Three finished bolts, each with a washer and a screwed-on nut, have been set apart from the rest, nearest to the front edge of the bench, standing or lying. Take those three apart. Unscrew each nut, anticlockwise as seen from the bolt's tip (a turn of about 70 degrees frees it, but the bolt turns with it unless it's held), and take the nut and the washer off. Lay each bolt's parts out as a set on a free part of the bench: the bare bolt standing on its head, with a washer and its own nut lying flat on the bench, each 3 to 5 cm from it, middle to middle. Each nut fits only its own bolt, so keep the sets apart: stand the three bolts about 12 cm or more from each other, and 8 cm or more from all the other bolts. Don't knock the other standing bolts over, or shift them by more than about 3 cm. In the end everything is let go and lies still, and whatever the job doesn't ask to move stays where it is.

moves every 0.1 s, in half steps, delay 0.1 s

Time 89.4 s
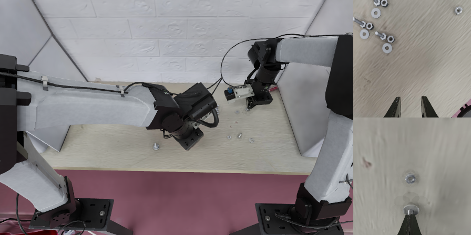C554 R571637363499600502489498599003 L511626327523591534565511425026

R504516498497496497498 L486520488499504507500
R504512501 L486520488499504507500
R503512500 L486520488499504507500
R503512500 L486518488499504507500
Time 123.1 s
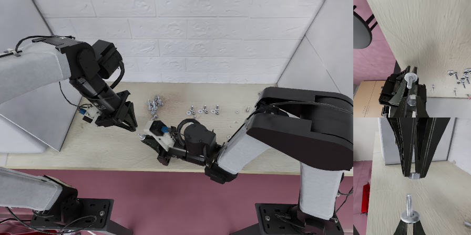C554 R474623321408516537535489593009 L472609321544589489516505599012

R497494500
R499494502
R499494502
R500496500
R498494499
R498494499
R499494502
R499494502
R500498500 L471508507499498510490
R500502500 L441516513502498520490
L444516513502498520490
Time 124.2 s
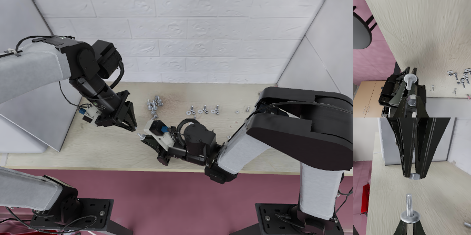C554 R474623321408515537535489593009 L470610322544589489515505599012

R501508498 L442530516508502525490
R501510498 L438542520509502529490
R501510498 L427556524511502533490
R503512500 L442540522509502526490
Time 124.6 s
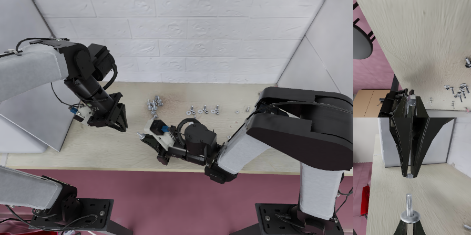C554 R474622321408514537536489593009 L462615324534594491514504599012

R503512500 L439540516508504528490
R501512498 L433544519510504532490
R501512498 L422556520509502536490
R501512498 L439540513507502529490
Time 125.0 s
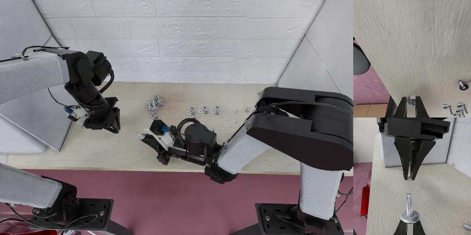C554 R474622321408514537536489593009 L452624328521598496514501599012

R501512498 L439540513507502529490
R501512498 L439540516508502531490
R503512500 L435544515505502531490
R503512500 L444534510505502528490
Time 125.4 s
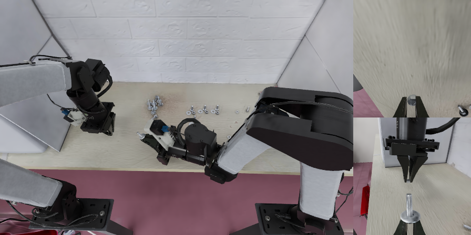C554 R474622321408514537536489593009 L446630330511599499515500599012

R501510498 L459532507503502521490
R501512498 L471528504501502514490
R501512498 L477528502499500510490
R501512498 L482524500501500508490
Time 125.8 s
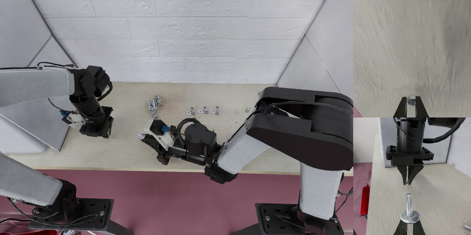C554 R474622321408514537536489593009 L442636331504600500516500599012

R501510498 L483518501501500508490
R501510498 L484514500499500507490
R501508498 L489512501
R501508498 L494512500502502504490
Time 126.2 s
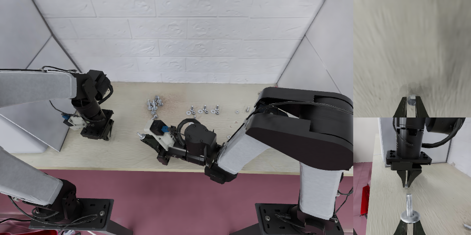C554 R474622321408514537535489593009 L441639331503600499516500599012

R501508498 L497512500
R503508500 L498508499
R503504500 L496504499
R501504498 L494500500
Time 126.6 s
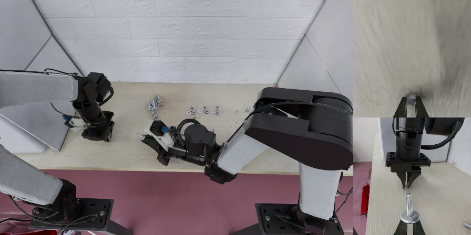C554 R474623321408515537535489593009 L441641331503600500516500599012

L494500500
L496500502
L496500502
L496500502
L496500502
L496500502
L496500502
L496498502
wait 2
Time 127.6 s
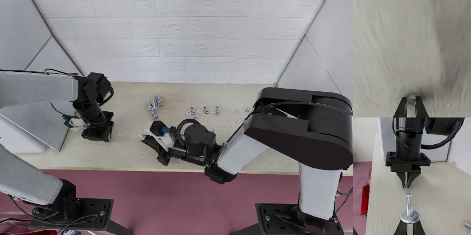C554 R474623321408515537535489593009 L440641331502600500516500599012

hold
hold
L502498501500502500515
L502498501500502500515
L500498500500500500512
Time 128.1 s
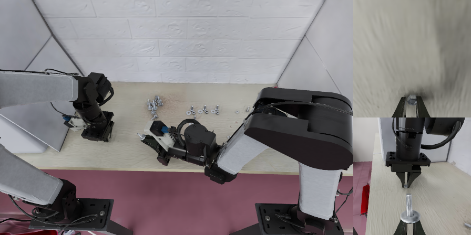C554 R474623321408515537535489593009 L440641331501600500516500599019

hold
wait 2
L505458512507502498500
L510418522514502496500
L543396518517502480500
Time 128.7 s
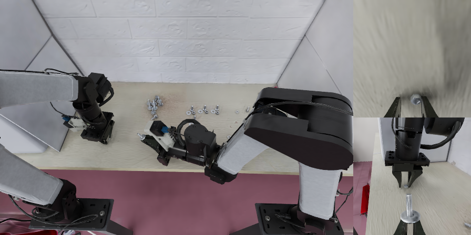C554 R474623321408515537535489593009 L440640330501600498516502599025

L573390510517500465500
L597400485508500451500
L609404474501496443500
L614400471501494440500
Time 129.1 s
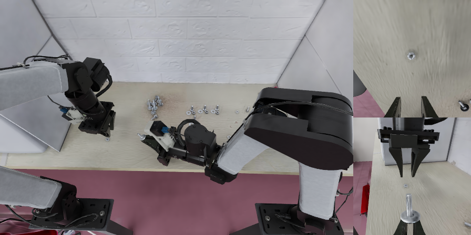C554 R474623321408515537535489593009 L449626328513599502519496598025

L617396468499494439500
L615398470499494436500
L614402471498494438500
L582444478495494456500
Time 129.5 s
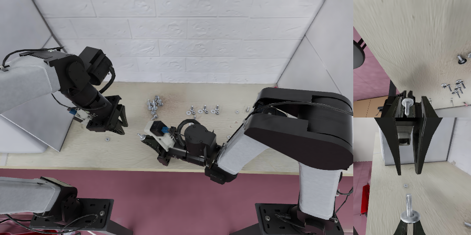C554 R474623321408515537535489593009 L464614323538593502517491598025

L553476487494494474500
L529502491490494487500
L518514489490496494500
L512522486487496497500
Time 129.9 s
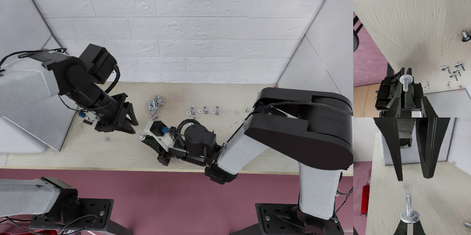C554 R474623321408515537535489593009 L472611322548588502514490598025

L512520489488496498500
L511518491491496498500
L508514491493496496500
L508514494493496496500
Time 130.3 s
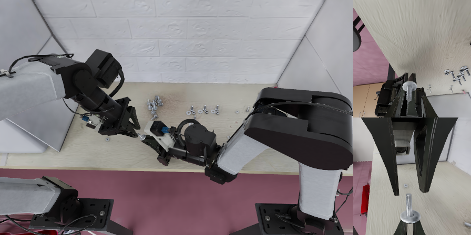C554 R474623321408515537535489593009 L473614321547588499514493599025

L511514493494498495500
L512512495494498495500
L509508492494498495500
L508504494494498495500
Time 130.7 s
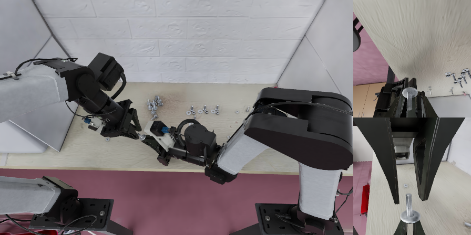C554 R474623321408515537535489593009 L473616321547588499513494599025

L506500492495498496500
L508500494495498496500
L508500494495498496500
L505500494495498496500
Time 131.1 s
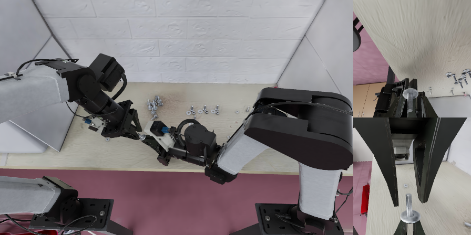C554 R474623321408515537535489593009 L474616321547588499513495599025

L504500495495498496500
L504500495495498496500
L505500497495498496500
L505500497495498496500
L504500495495498496500
L505498497497498495500
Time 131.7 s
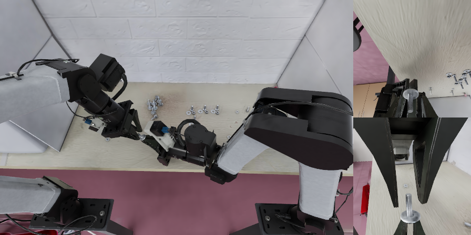C554 R474623321408515537535489593009 L474617320547588498513495599025

L505498497497498495500
L504498495497498495500
L504498495497498495500
L504498495497498495475
L505498497497498495475
L504498495497498495493
L505498497
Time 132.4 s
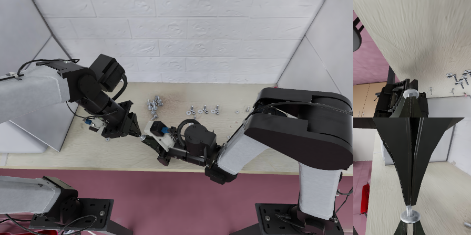C554 R474623321408515537535488593009 L474617320547588498513495599003

L505498497
L505496497
R499498502498500499518 L505496497
R499498502498500499518 L504496498
R499498502498500499513 L504496498
R499494502 L504496498
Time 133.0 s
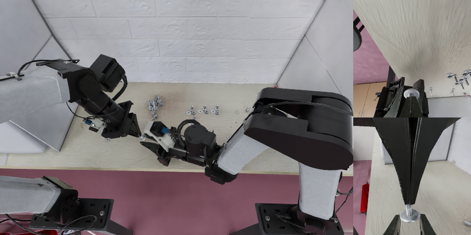C554 R474624321408516537535488593025 L474617320547588498513495599003

R497494500 L504496498
R497492500 L504496498
R511478496500500506500 L499466504502498491498
R524464494505498510500 L492438509505496488498
R522464495505498510500 L494436513508498488498
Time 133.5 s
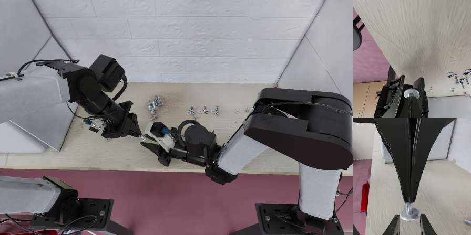C554 R475624321409516537535489593026 L474616319548588497512497599003

R540460505499508502500 L480462530515500505498
R559464511490518494500 L457500535512502523498
R552464513491518495500 L456510530509502526498
R558456518488522495500 L446522538510504535498
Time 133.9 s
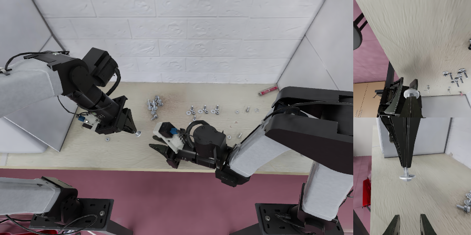C554 R482623320411522539538490592026 L470613321545589498511496599003

R572464517483524489500 L437528543510504540498
R565458516487522494500 L442524540511504536498
R561448518488522498500 L433528538510504540498
R569462514484524491500 L429534537510504543498
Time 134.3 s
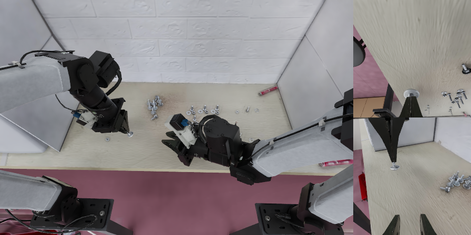C554 R493621321417534545546495588026 L463619325530595499512497599003

R563464512487522494500 L435532533507504541498
R558440518491522498500 L435542526506504539498
R560436522488524495500 L435552524504504538498
R546426526493522502500 L441550513501504535498
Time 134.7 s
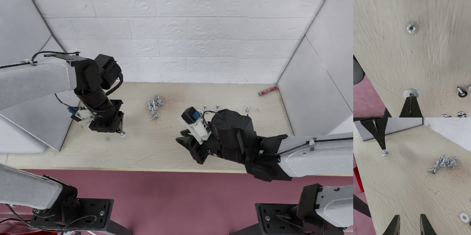C554 R505620321427549548555499583026 L455625329513599501514497599003

R542410528498522506500 L454552505499504526498
R557424522491524498500 L468552507501502517498
R550438519493520499500 L475544502500502513498
R550428519492520501500 L484532497498504509498
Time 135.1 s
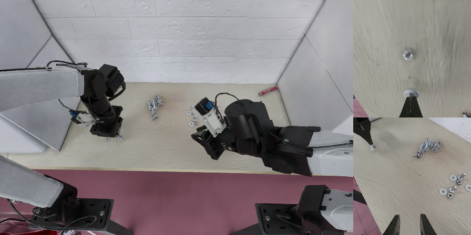C554 R516615322438559551564502577026 L450634330504600501514498599003

R559434511484518494500 L494522498498506506498
R542438509492514501500 L496514499499506504498
R538432514495514503500 L493510499499504504498
R555442510488516495500 L493506499
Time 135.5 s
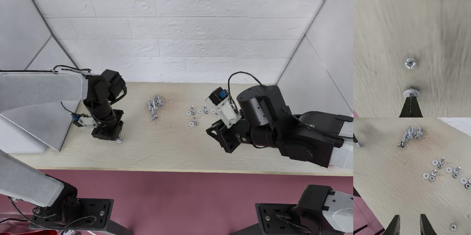C554 R526612322449569551572503569026 L450637329503600501515499599003

R546444511491514498500 L492504501
R546440513491516498500 L492504501
R558448510485518493500 L492504501
R546454511491514495500 L493504499
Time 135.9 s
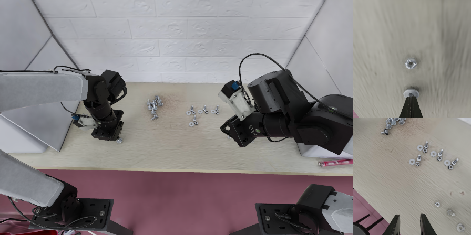C554 R537609322461580547580504560026 L450637329503600501515499599003

R545456515490514494500 L492504501
R558464510485516487500 L492502501
R545464512489512491500 L492502501
R540460515494508492500 L493502502
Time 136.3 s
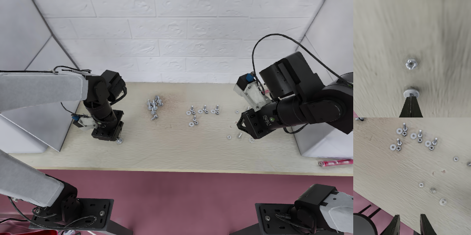C554 R548607323474588540587503549026 L450637329503600501515499599003

R541464511495508490500 L493502502
R541466511495506490500 L492502501
R535466511498506490500 L492502501
R526468512501502493500 L493502502
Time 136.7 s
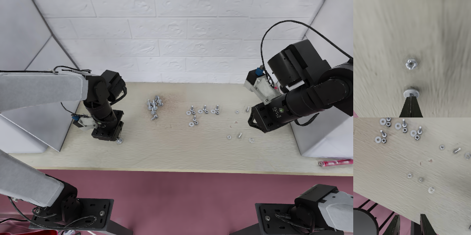C554 R555605323482592535590501543026 L450637329503600501515499599003

R518470513505500494500 L493502502
R514472512508500494500 L493502502
R508478506505498497500 L493502502
R505486504 L493502502
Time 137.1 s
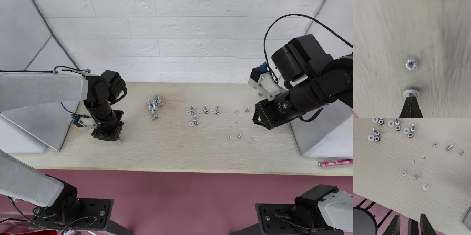C554 R558603324486593534591499541026 L450637329503600501515499599003

R502492501503496500500 L493502502
R500498500500496500500 L493502502
R500502497 L494502500
R500502497 L494502500
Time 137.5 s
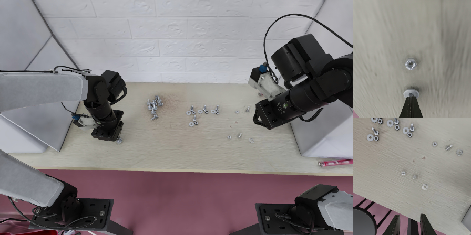C554 R558604324486593534591499541026 L450637329503600501516499599003

L494502500
L496502499
L497502500
L497502500
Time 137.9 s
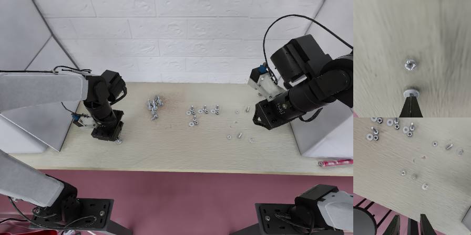C554 R558604324486593533591499541026 L450637329502600501517499599003

L497502500
L497502500
L496502499
L496502499
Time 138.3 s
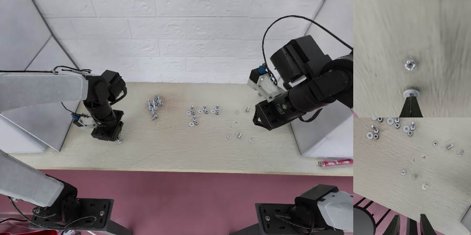C554 R558604324486593533591498542026 L450637329502600501517499599003

L497502500
L497502500
L496502499
L496502499
